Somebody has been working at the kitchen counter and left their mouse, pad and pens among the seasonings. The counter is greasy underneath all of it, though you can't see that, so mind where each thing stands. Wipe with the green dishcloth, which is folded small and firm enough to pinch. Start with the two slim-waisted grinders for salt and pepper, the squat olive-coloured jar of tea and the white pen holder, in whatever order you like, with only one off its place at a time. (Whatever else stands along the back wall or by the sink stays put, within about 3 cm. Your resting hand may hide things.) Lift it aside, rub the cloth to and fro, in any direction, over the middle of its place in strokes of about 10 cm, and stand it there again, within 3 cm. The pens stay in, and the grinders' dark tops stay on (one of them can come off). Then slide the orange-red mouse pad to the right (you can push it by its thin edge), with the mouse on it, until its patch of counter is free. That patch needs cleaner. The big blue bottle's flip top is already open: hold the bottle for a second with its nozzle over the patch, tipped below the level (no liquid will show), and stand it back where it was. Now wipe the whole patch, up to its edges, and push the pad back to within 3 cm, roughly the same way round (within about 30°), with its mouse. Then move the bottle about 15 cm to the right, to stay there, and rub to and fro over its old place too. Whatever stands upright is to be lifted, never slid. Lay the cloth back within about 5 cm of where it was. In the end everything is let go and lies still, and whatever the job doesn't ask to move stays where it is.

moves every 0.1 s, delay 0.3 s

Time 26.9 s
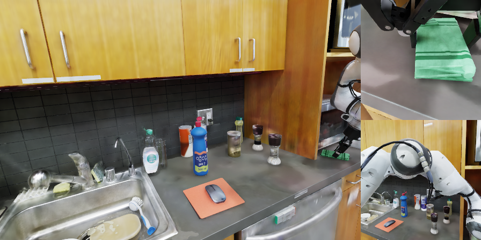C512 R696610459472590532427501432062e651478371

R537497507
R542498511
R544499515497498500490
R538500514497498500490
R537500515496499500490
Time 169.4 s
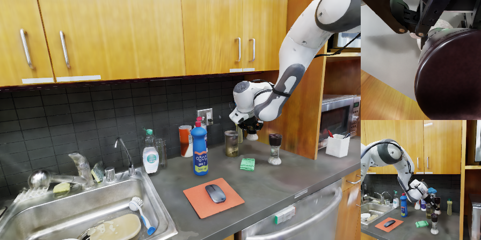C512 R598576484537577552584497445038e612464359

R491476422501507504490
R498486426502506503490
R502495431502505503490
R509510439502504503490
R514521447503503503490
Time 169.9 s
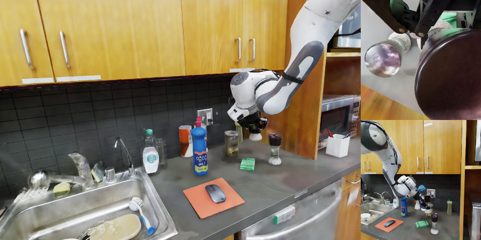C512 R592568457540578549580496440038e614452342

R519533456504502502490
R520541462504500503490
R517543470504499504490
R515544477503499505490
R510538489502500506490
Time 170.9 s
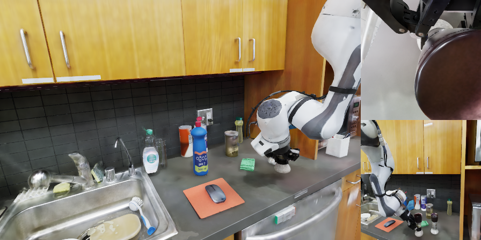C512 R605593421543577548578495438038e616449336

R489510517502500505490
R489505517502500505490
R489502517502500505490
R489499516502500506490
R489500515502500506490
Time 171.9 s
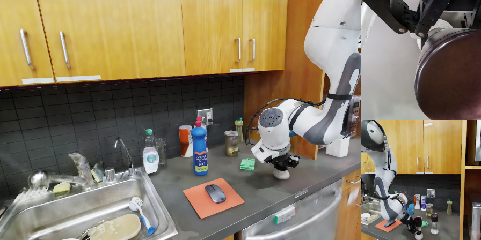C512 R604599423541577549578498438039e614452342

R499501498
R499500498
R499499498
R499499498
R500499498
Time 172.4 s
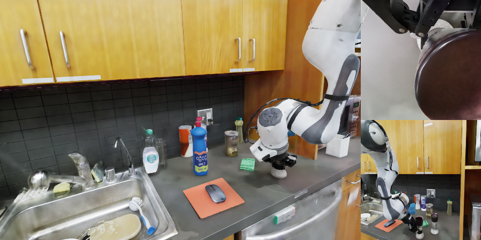C512 R603600425539578549578500437039e614453343

R501498499
R502498499
R502498499
R502498499
R502498499
R502498499
R501498499
R501498499
R501498499
R501498499
R501499499
R501500499
R501501500
R501501500
R500501500500500500540
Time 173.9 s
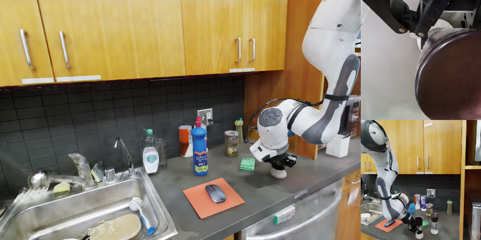C512 R603600424539578549578500438039e614453343

R500501500500500500540
R500501500500500500540
R501502500500500500540
R501504499499500499531
R501504499499500499522
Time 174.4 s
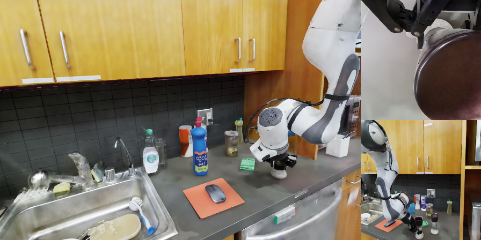C512 R603600425539578549578500438051e614452343

R500504499499500500513
R500504499
R500504500
R499503500
R499503501
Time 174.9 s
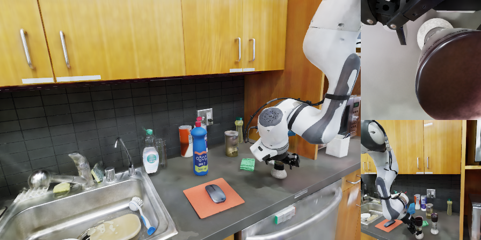C512 R603600424539577549578500438087e614452343

R499503501
R499502501
R498502501
R498501502
R495495498
R492489494
R485476484
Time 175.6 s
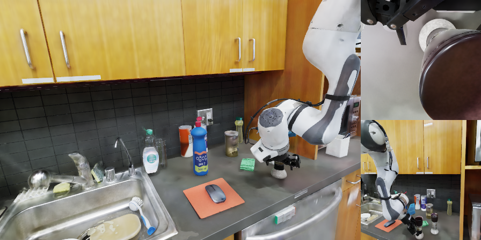C512 R603600424540578549578499437087e614452342

R480464475
R474456473499497500500
R471452473498493500500
R466458484495489502500
R462465493491487504500
R464480506488491506500
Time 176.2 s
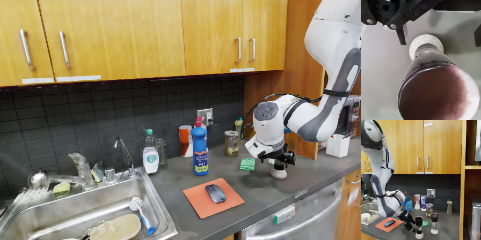C512 R595594421537579549579501439087e615450337

R467492516486495507500
R472503528485499508500
R476513537485501509500
R484520543486500508500
R489525546487498507500
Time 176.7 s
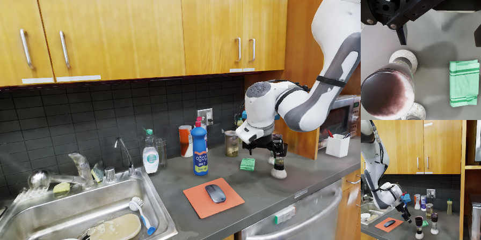C512 R582584422527586543585500448087e617448331

R493527548488495506500
R494527550489493506500
R495523545491492505500
R494520539492492504500
R493514525495494503500
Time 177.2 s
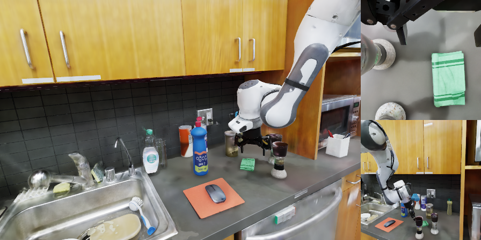C512 R578589436518594529586500449087e614453343

R492509514497496502500
R492505505498498501500
R493503500
R495501499
R496501498
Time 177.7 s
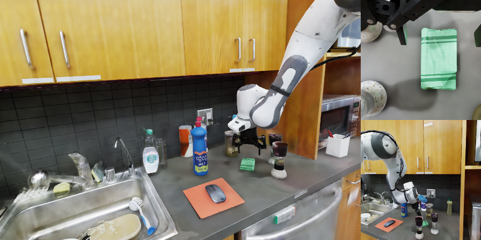C512 R579595448513596524589499455087e613459353

R497501498
R498501499
hold
hold
hold
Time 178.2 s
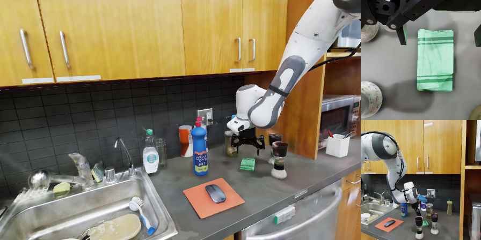C512 R578595448512596524590500455087e613459354

hold
hold
hold
hold
R502500500
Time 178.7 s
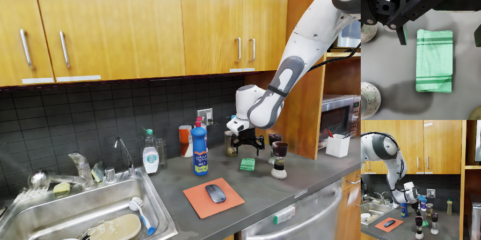C512 R577595448512597523590500456087e613459354

R502500500
R505506504
R507513509
R508529513500499500500
R508542517
R505543516
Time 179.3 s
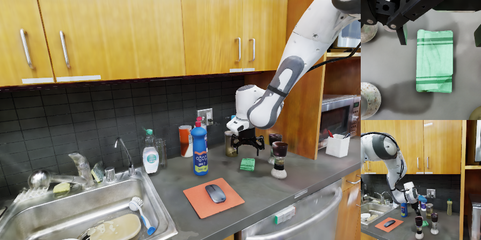C512 R577595448512597523590500456087e613459354

R502539516
R499525513502498501500
R497512510503498501500
R497503508503498501500
R498499506503498501500
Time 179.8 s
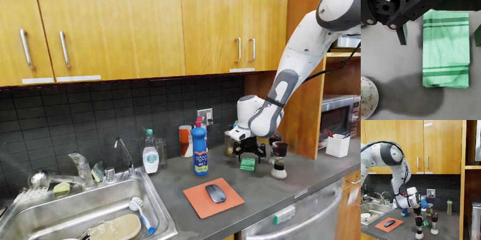C512 R581608451513597520589498455087e611466362

R499499505503498501500
R499499504503498501500
R500500503
hold
R500502499
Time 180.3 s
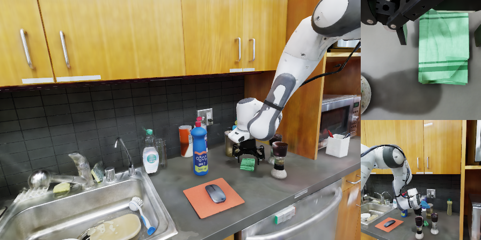C512 R580610453512597521589498455087e610468364

R500501497
R500501497
R501500497
R501499498
hold
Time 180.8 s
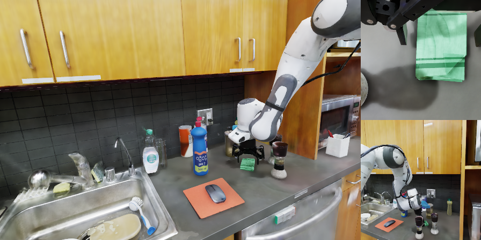C512 R580610454511597523590500457087e611468364

hold
hold
hold
hold
hold
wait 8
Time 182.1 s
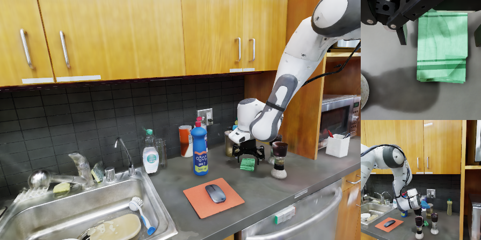C512 R580610453511597523590500456087e611468364

R499501500500500500460
R499501500500500500460
R499501500500500500460
R499501500500500500460
R499501500500500500460
R499501500500500500460
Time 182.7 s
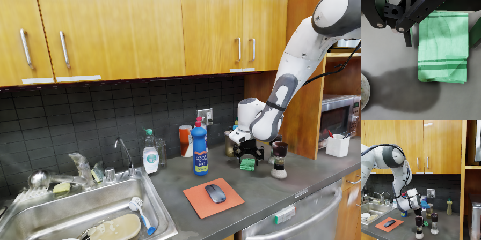C512 R580610453511597523590500456069e611468364

R499501500500500500460
R499501500500500500460
hold
hold
hold
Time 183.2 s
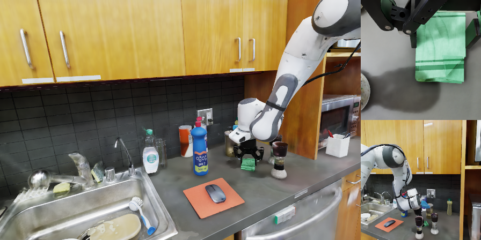C512 R580610453511597523590500456062e611468364

hold
R499493500
R499486500
R500474503
R502464505500498500490
R508452514500496499490
R514445521499493498490
R521444531499492498490
R525447539500492498490
R530460546500494498490
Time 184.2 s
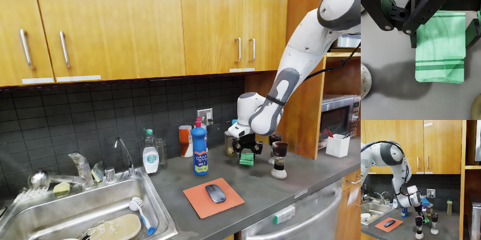C512 R580601457511596526591501458062e613465361

R534474550499495499490
R538491551499497499490
R541504553
R544519549497498500490
R546530546495497501490
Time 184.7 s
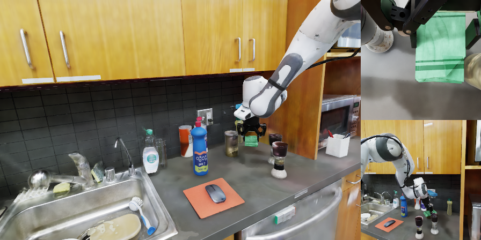C512 R592584471511594531593500465062e619462359

R548539539494495502490
R548544533493494503490
R540544526494494503490
R531542521495494504490
R516540516496495504490
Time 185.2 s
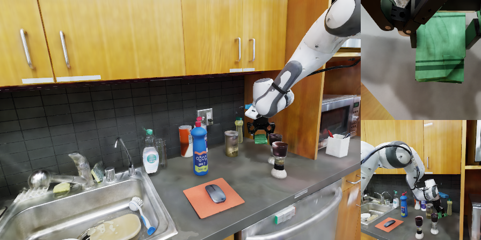C512 R612590485512595529594498467062e625469367

R504539511498496504490
R496533509499497504490
R494528507499498503490e506522514
R495518507499498502490
R497510508
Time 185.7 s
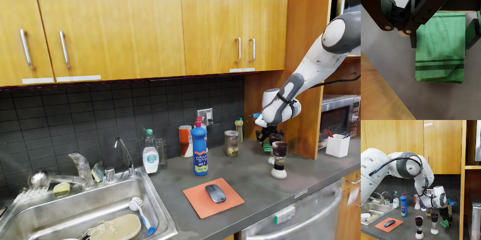C512 R624603488511596525596497470062e631478375

R499504509
R500502508
R500502507
R501503505
R501503503
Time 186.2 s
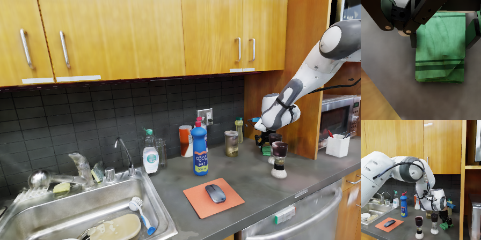C512 R622610488509597524596498472062e631482377

R500503501
hold
hold
R500501498
R500501498
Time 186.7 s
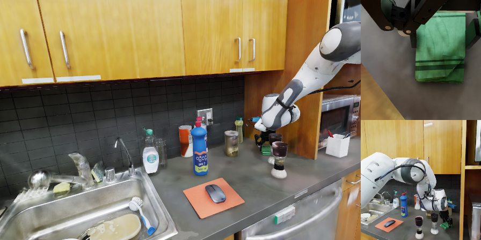C512 R623610490507597525596500472062e633483378

R500501498
R500501498
R500501498
R500501498
R500501498
R500501498
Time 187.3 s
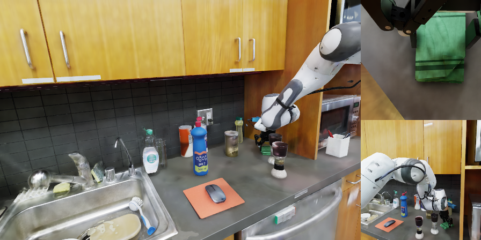C512 R622610491508597525596500473062e632484378

R500501498
R500501498
R493501506
R485501514
R475501525
R466502534
R470502532
R469504536502501502490
R468506539502502502490
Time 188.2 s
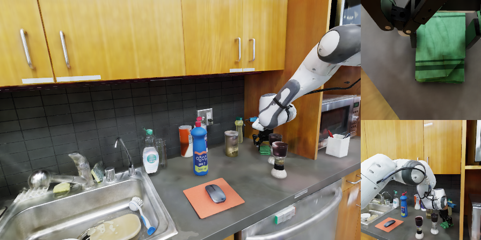C512 R620610493508597523596498473062e631486380

R474505534502503503490
R473505533502503503490
R473507532502502503490
R487505517502502502490
R500502502502502502490
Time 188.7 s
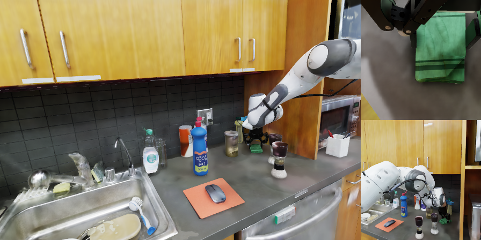C512 R611610502509597523597497475062e627494384

R515502485501502502490
R526502473501502502490
R528502469
R534500461
R536499456
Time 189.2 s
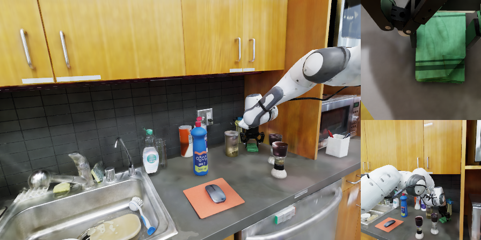C512 R607610507508597524597498474062e625499385

R533498456e518459480
R540498448e521452476
R544497443
R524498463
R503499485
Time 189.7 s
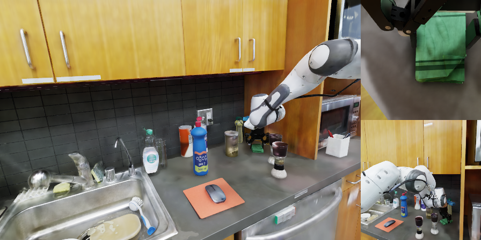C512 R614610501507597524596499473062e629493383

R483500507
R471500522
R471500526
R468500534
R468501539
